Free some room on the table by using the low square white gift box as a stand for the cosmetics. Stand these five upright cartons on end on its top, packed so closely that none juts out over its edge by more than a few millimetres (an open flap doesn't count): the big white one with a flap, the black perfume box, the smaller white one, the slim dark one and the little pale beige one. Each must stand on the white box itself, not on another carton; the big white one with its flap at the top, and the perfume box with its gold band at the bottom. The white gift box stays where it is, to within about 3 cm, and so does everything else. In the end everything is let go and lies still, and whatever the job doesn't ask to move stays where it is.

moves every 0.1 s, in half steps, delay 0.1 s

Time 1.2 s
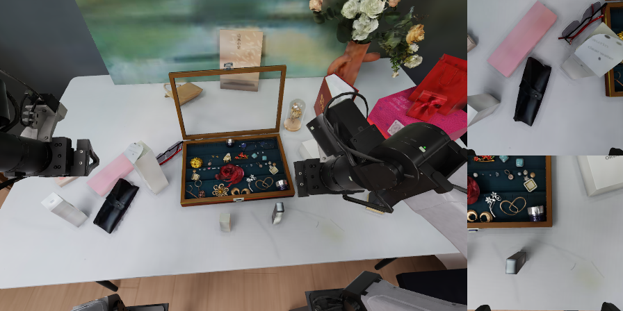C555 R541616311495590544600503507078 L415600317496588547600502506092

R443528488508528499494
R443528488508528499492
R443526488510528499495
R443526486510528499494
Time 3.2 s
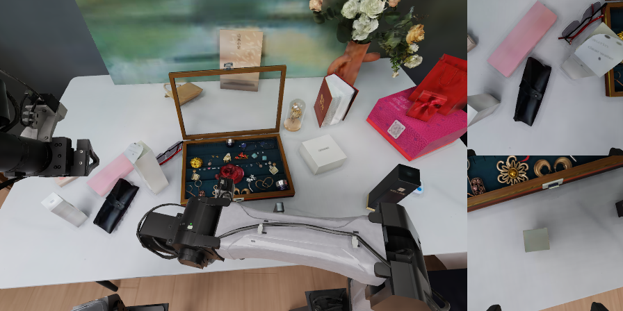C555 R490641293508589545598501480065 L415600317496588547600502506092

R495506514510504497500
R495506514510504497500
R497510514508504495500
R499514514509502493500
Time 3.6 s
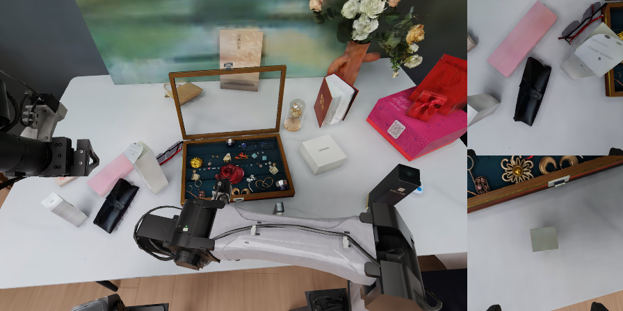C555 R488642294507589545598503479065 L415600317496588547600502506092

R501512514509502493500
R505506514509502493500
R509504513509502493500
R511502513509502491500
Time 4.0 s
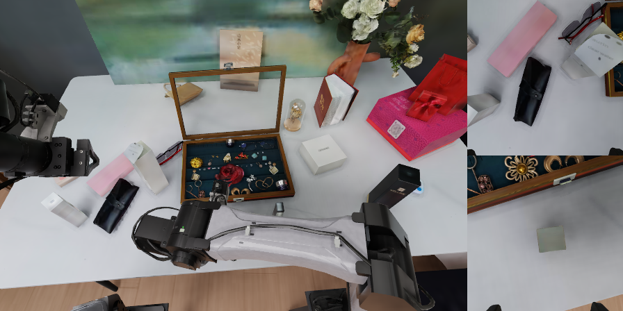C555 R486644294506589545598504479065 L415600317496588547600502506092

R513502511509502491500
R515502511509502491500
R515502511509502491500
R513502509507502490500
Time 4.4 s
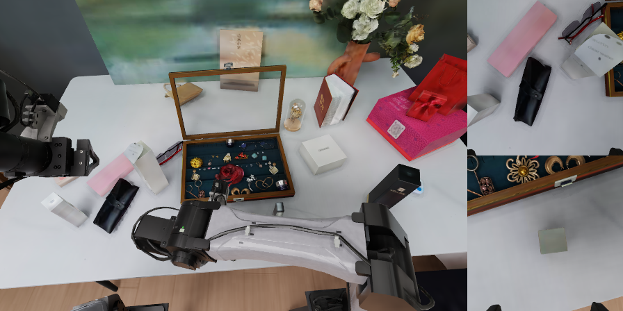C555 R486644295507588547598504479065 L415600317496588547600502506092

R514504505505502492500
R512502503501502492500
R512500499
R510500499
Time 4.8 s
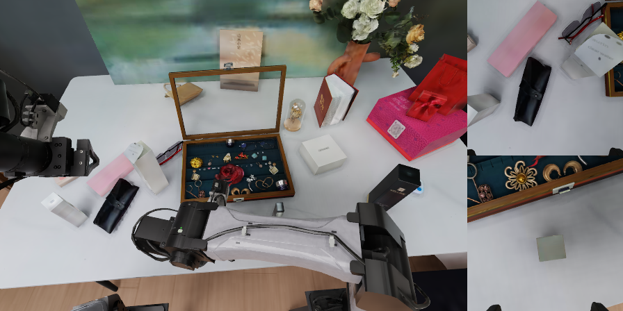C555 R487644296509587549598502478065 L415600317496588547600502506092

R504498498
hold
hold
R498496500
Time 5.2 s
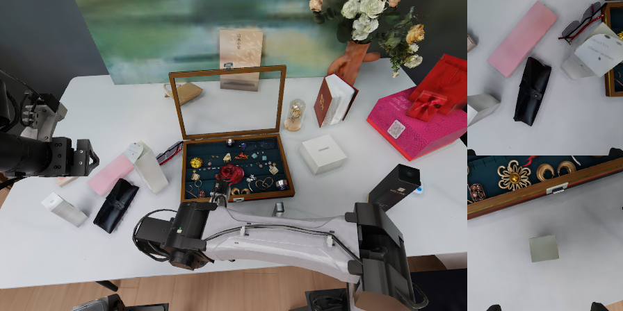C555 R488645296511587548598499478065 L415600317496588547600502506092

R496496500
R494496500
R494496500
R496496500
hold
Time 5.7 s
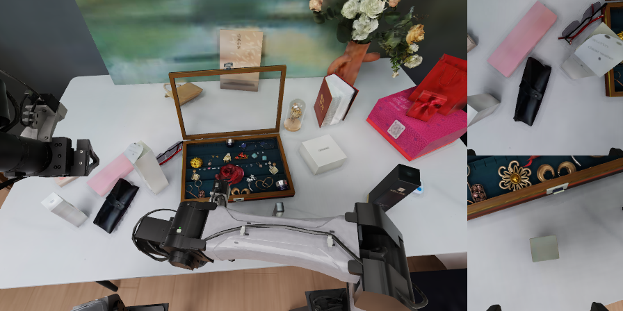C555 R488644296511587549598500478065 L415600317496588547600502506092

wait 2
R503520510500490502500
R508540523500482502500
R510558531500476502500
R499548538501478508500
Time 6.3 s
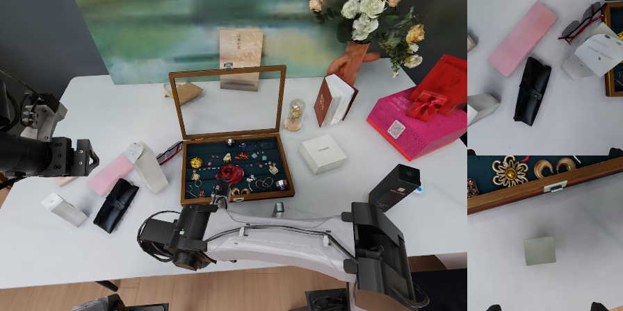C555 R490649296513587548598495481065 L415600317496588547600502506092

R483526535503480514500
R478516528503484516500
R480512525503488516500
R484512521501492514500
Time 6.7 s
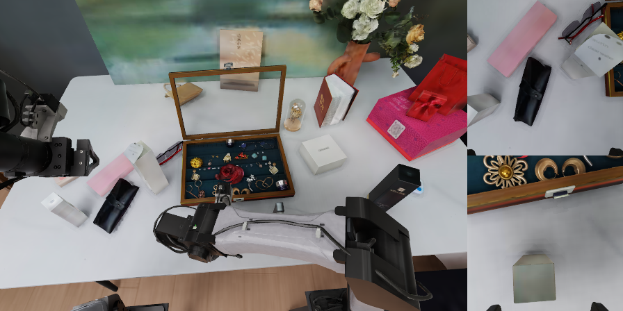C555 R492657301511587548599495488065 L415600317496588547600502506092

R489510519501494512500
R489504513501494512500
R491506509501494510500
R491508509499494508500
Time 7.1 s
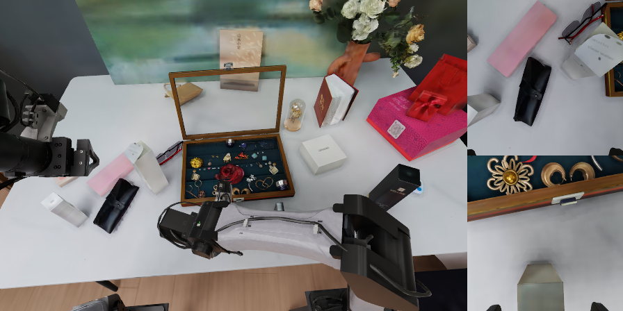C555 R491659303508587549599497489065 L415600317496588547600502506092

R493510512499496508500
R495514514499496508500
R495514512499496508500
R495512508500496506500
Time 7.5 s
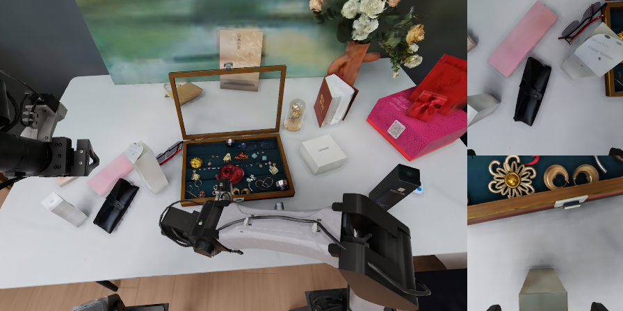C555 R491660304507587550599498489065 L415600317496588547600502506092

R494508504500496506500
R494506504500496506500
R494506504498496506500
R496506502498496506500
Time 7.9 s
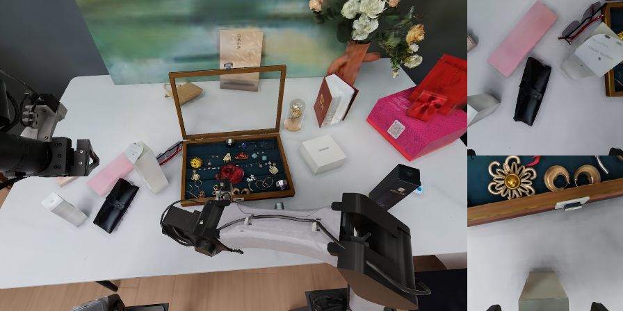C555 R491660305507586550599498489065 L415600317496588547600502506092

R496504502498496504500
R496500500
R494496500
R496496500
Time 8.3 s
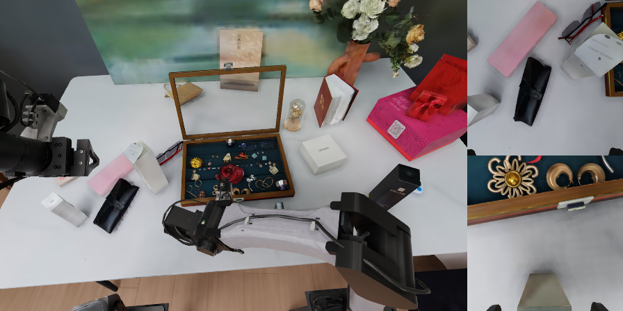C555 R490662305505587549600499491065 L415600317496588547600502506092

R500496498
R500494498
R502494500
R500494500
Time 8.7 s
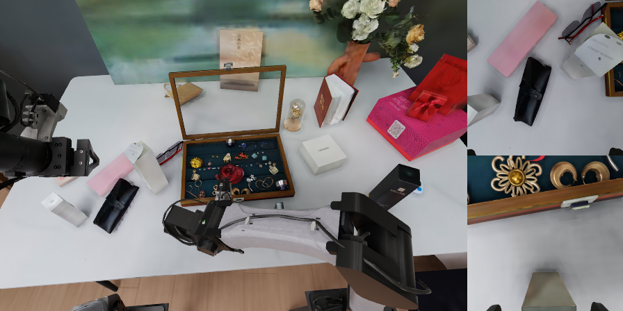C555 R490662305505587549600500491065 L415600317496588547600502506092

hold
hold
hold
hold
R502500500500500500460
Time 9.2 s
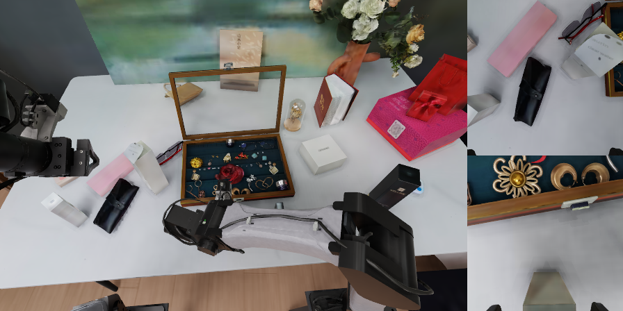C555 R490661305504587549600500491065 L415600317496588547600502506092

R502500500500500500460
R502500500500500500472
R502500500500500500491
R502500500500500500494
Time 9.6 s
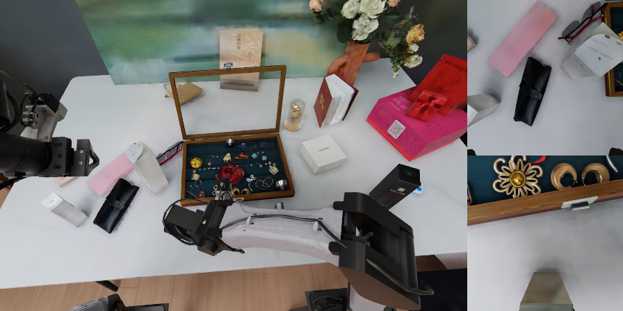C555 R490661305504587549600500491022 L415600317496588547600502506092

R502500500500500500495
R502500500500500500495
R500500500500500500505
R500474500500500500490
R500446500
R511408509500498500490
R519378517502494500490
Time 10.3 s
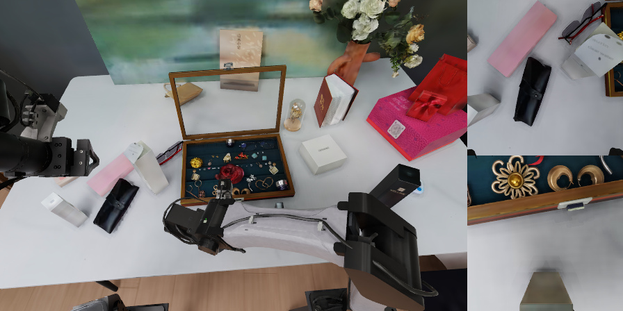C555 R490658305504587549600500491022 L415600317496588547600502506092

R544392531500492498490
R563420537498488494490
R558458530497488490490
R558480530497486490490
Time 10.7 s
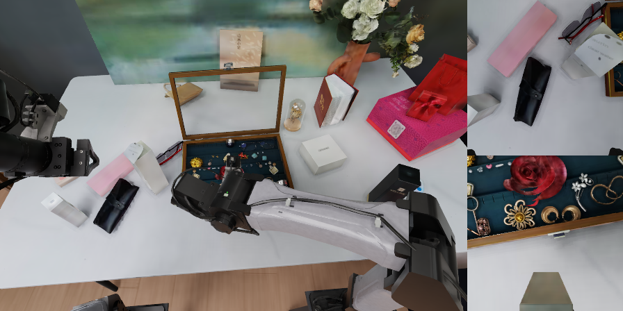C555 R497640312500586551600505492022 L415600317496588547600502506092

R560496531495484490490
R565500537497482492490
R563494547498482496490
R552492550502480500490
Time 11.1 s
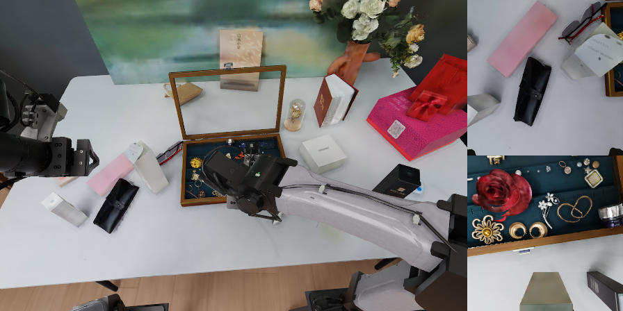C555 R511639318503588548600499496022 L415600317496588547600502506092

R544494553502478502490
R542496555502476504490
R542494555504476504490
R542492557504476504490
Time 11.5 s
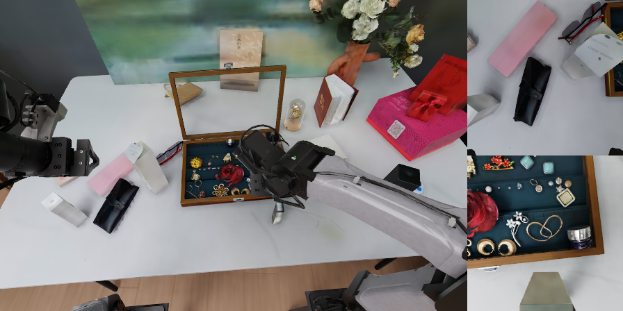C555 R522639324501588547600498500022 L415600317496588547600502506092

R538490559506474506490
R538490561506474506490
R538490561506472506490
R537488563506472506490
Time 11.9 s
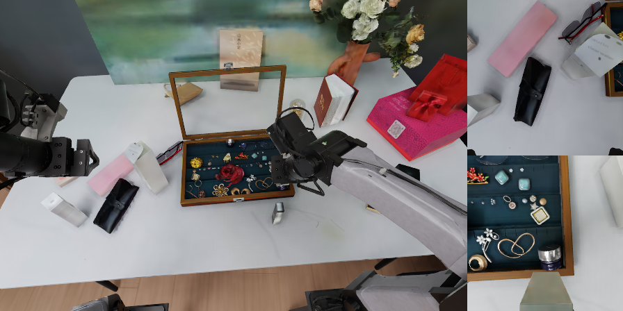C555 R534639332498589546600499505022 L415600317496588547600502506092

R537488563508472507490
R537486567508472507490
R535484569510472507490
R537484575510472507490
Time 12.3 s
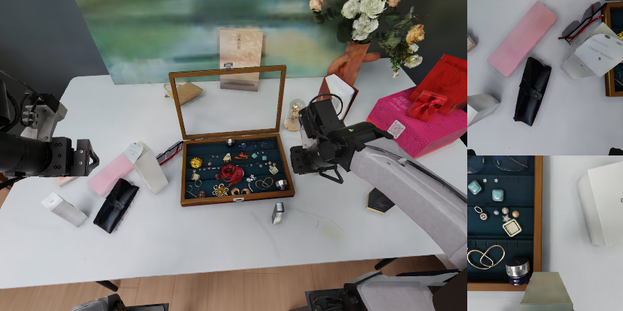C555 R547639339495590544599499512022 L415600317496588547600502506092

R536482583510474507490
R536480587512474507490
R538480585512474507490
R540482583512474507490
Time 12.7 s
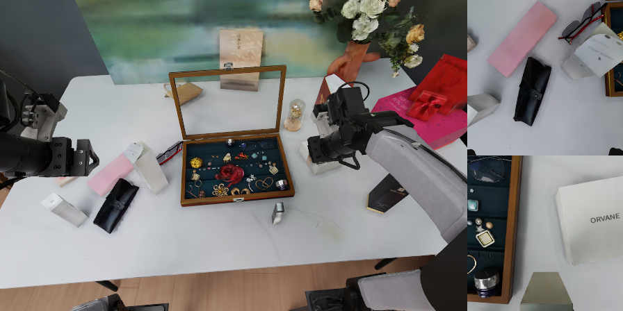C555 R557638346492590543598500518022 L415600317496588547600502506092

R542484583510476505490
R542490583510476505490
R542496581508476505490
R540506577506478506490
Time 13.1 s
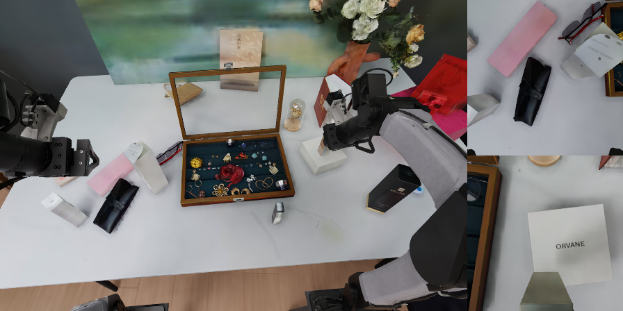C555 R569637357488589545597500524022 L415600317496588547600502506092

R533510573504480506490
R518512557504482506490
R504516552504484506490
R498518548504486506490
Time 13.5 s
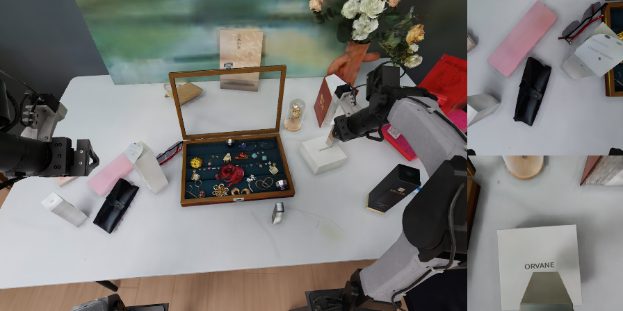C555 R576639365486589544596500529022 L415600317496588547600502506092

R498520548504488506490
R499520546504490506490
R497512540506492506490
R495508542508494507490
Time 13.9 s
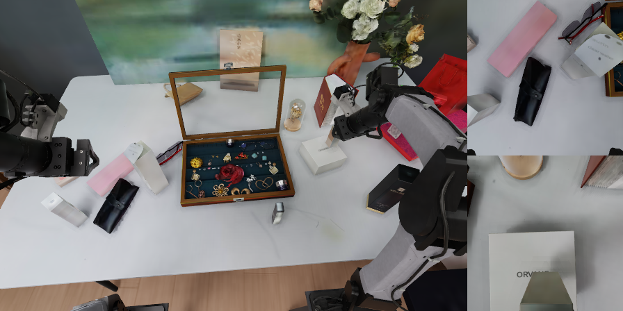C555 R577642367485589542595501531022 L415600317496588547600502506092

R495508542508494507490
R495510546508494507490
R496512548508494507490
R496512548510494507490
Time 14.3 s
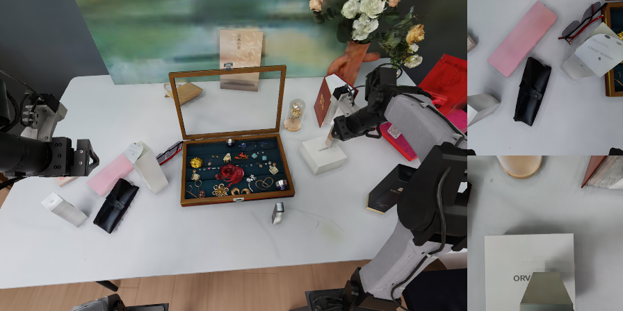C555 R577643368484590541595502532022 L415600317496588547600502506092

R497508546510496505490
R495502544512496505490
R493500542512496505490
R493498540512496505490
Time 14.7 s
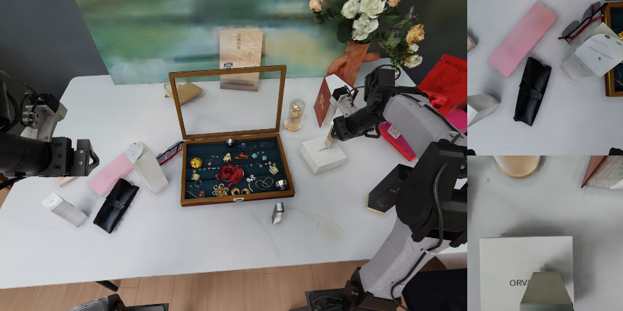C555 R578645369484590541595502532022 L415600317496588547600502506092

R493498538510496505490
R493500538510496505490
R494500532508496505490
R493498520506496504490
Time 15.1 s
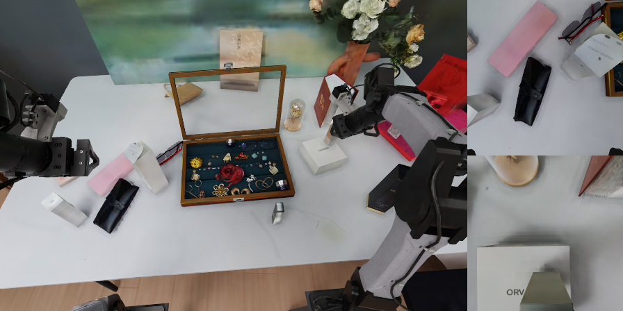C555 R577645373483588543594502533022 L415600317496588547600502506092

R495496512
R496496506
hold
hold
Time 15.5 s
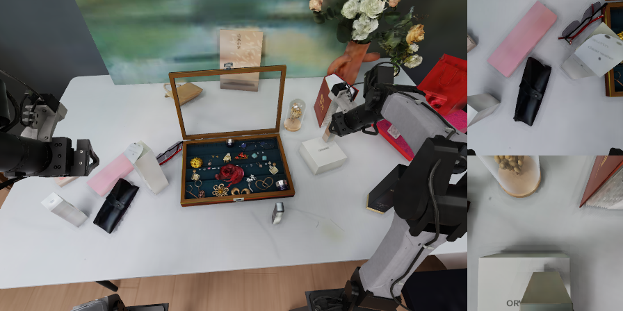C555 R577644374481587545594503534022 L415600317496588547600502506092

R500504498
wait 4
R502504502
R501508508
R503512512
R501510510
R501508512
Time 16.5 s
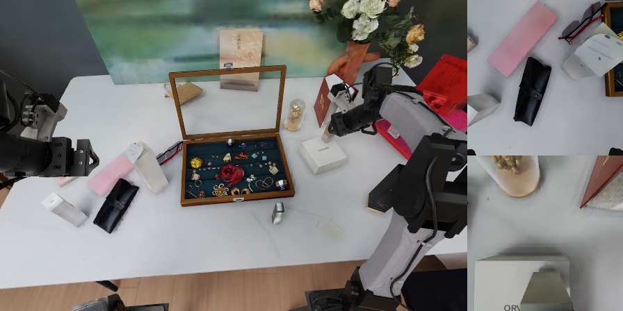C555 R577646375481588544594503534022 L415600317496588547600502506092

R503504514
R503504514
R501502510
R500502506
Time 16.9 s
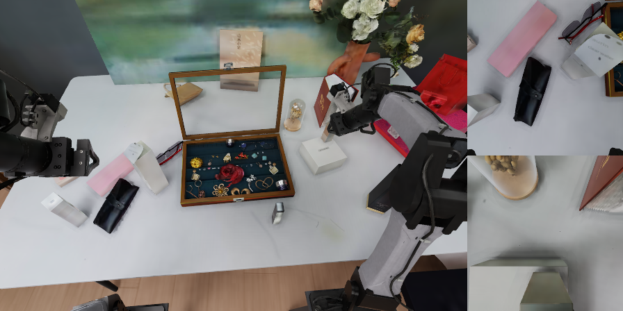C555 R577647377481588544594503534022 L415600317496588547600502506092

R500500504
hold
hold
R500500502502498500532
R500500502502498500532
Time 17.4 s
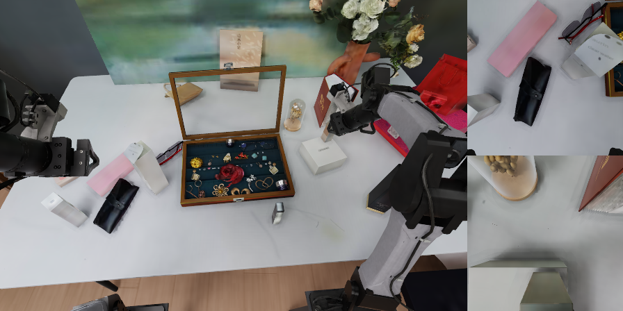C555 R577647377481588544594503534027 L415600317496588547600502506092

R500502502502500500521
hold
hold
R500504496
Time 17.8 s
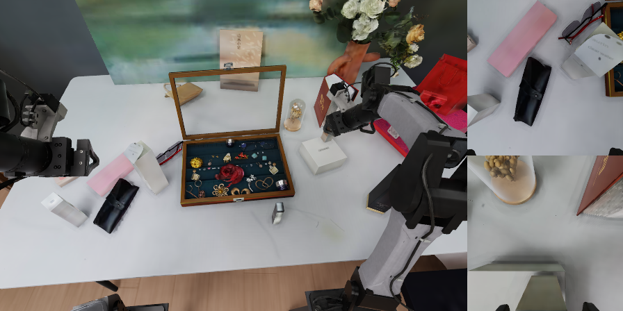C555 R577647378481587546594502535053 L415600317496588547600502506092

R498504494
R501476486 L488510495500498500500
R506448478 L477520492500494500500
R506446478 L480518493
R499428462 L478510494506492500500
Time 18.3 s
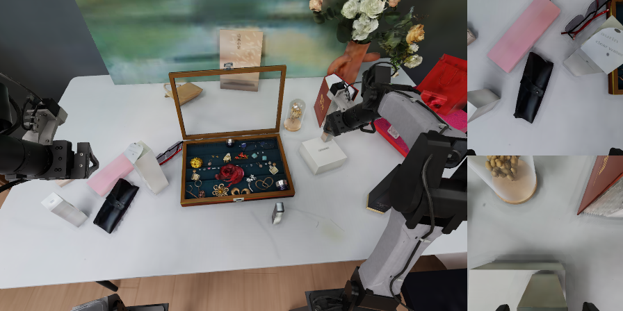C555 R577646378481587545594503535053 L413604316495590544600501509092

R492420443498504500500 L478502494510490503500
R487414435 L479502492510488503500
R476422424500506500500 L475506492510482503500
R466442415498510500500 L468510494510476503500
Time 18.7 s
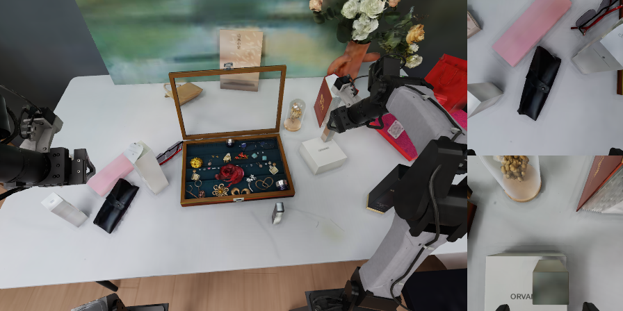C555 R577635373481586547594502534053 L410607314493590543599501514092

R457468405494512500500 L462512493508468503493
R449484402492514499500 L460510493508466505493
R453492406492516497500 L460508493510464505492
R459494411494518496500 L461508491510462507500
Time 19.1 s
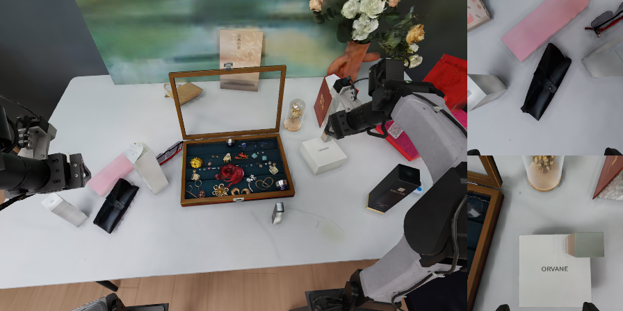C555 R568632360480587546594505533053 L406612312488590542596500527084

R464492415498520494500 L459508491510462507495
R464492419500520494500 L458506493508462507500
R466490423502522494500 L458508493508462505494
R467490427504524494500 L458508493508462507500
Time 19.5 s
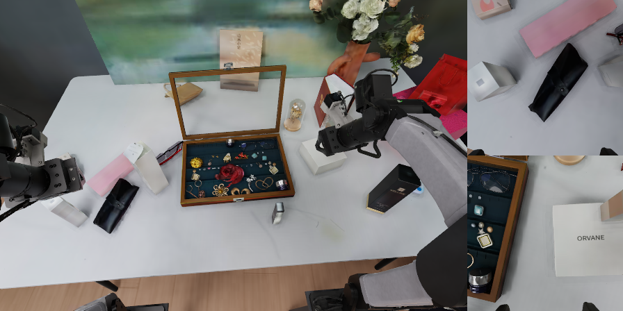C555 R560633348481588544595506530053 L402615311482590540592501540079

R469492430504524494500 L459510491508462507500
R471492430504524494500 L459508491508460507500
R473492430504526494500 L459508491510460507500
R475496428502526494500 L459508491510460507500
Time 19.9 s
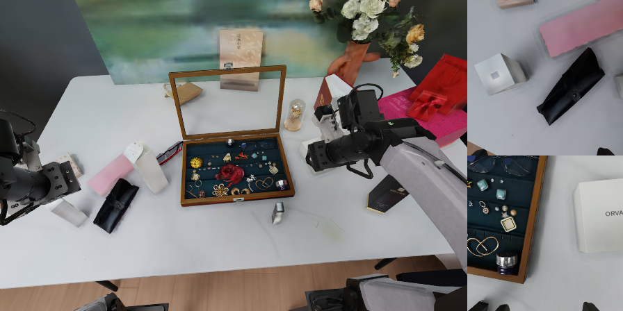C555 R551632336483587545597505525053 L397620309475590535583501556076

R478498424502528494500 L457510491508460507500
R480502420501528492500 L455508491507460509500
R482504416499528492500 L455512491507460509500
R486506417499530492500 L453518490505462508500
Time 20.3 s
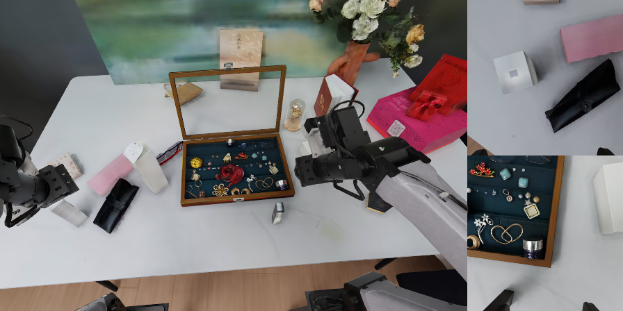C555 R541632325484587547597506522053 L393623308469590531573502569076

R492508417499530490500 L452524492506462506500
R494508417499530490500 L452524496506464506500
R496508419499530490500 L456528503506470506500
R501508426501532490500 L461528507504476506500
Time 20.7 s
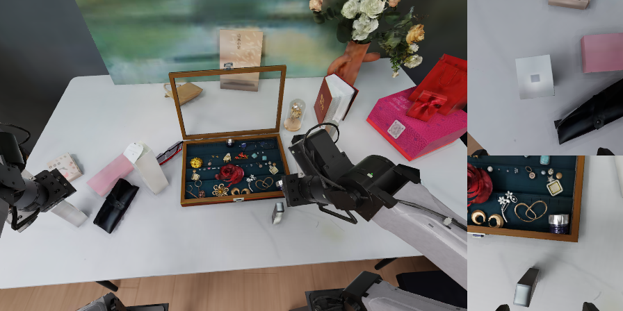C555 R532632313486588546598506518053 L388628306464589527562501579076

R516508447503530488500 L469518508504482506500
R523508458505528488500 L475506506504486506500
R525508464505526488500 L480500503504490506500
R519510463505522488500 L482500501502490506500
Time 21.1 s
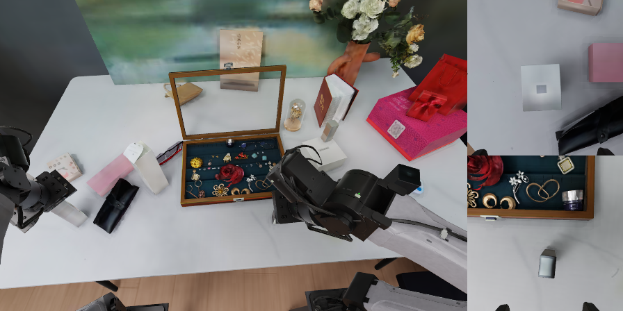C555 R527634305488588546599507512053 L386630307462589527558501581076

R520510469505520488500 L484500499500492506500
R529510482505518486500 L486500497500492506500
R533514492507518484500 L488502497500494504500
R532518496507514484500 L492502497
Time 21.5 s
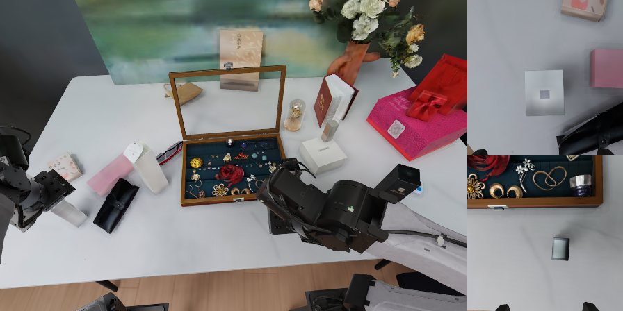C555 R525634301489588546599508508053 L385630307460588526556501583076

R530520498507512484500 L494502500
R526518500507512486500
R522516502509510487500
R518516503509510489500
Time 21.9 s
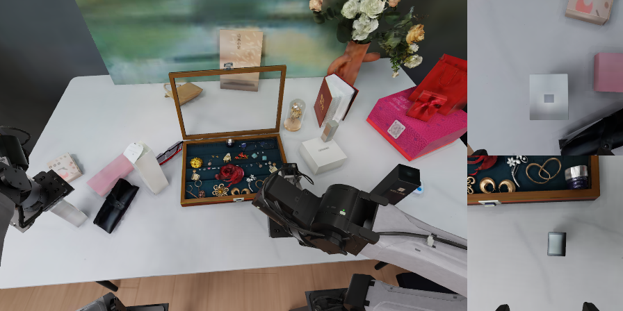C555 R526637300492589545600505507053 L384630307459588525555502583076

R520510505511508491500
R521502510511508491500
R521498510513508491500
R521496510513508491500
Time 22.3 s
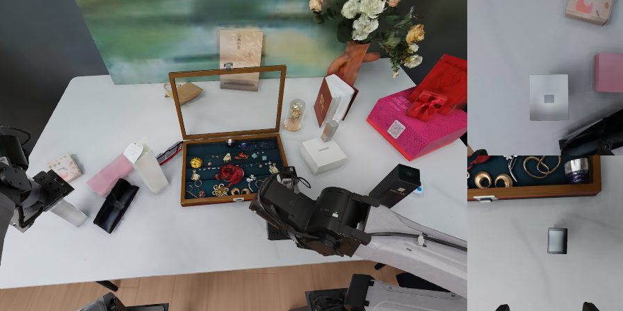C555 R526639299493590544600504506053 L384630307459587525555502583076

R521496510513508491500
R521496508511508491500
R520496507509506493500
R518496505506504494500
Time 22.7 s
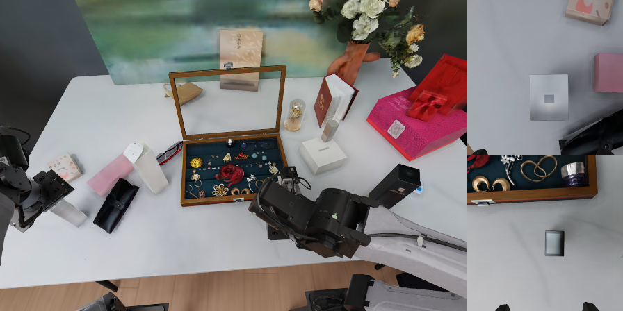C555 R526639300495588546600503504053 L384630307459587525555502583076

R514498503504502494500
R510498501
R506496498
R504498496
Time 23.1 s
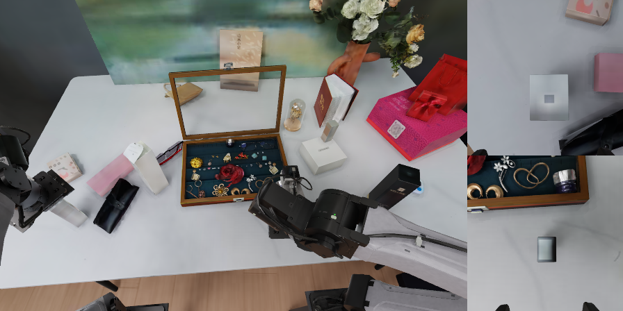C555 R527639301498587549600501503053 L384630307459587525555502583076

R502498496
R502498496
hold
hold
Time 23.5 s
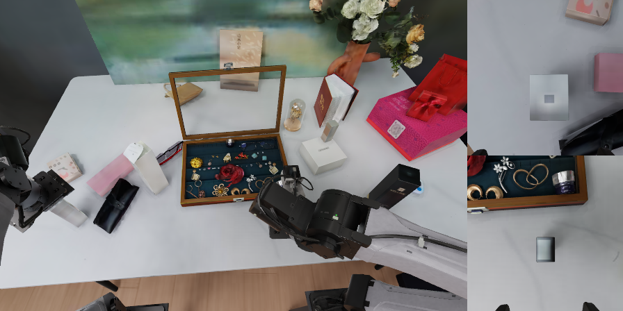C555 R528639301498587549600501503053 L384630307459587525555502583076

hold
hold
hold
R497520512 L495520508
R496540526 L489540515500496500500
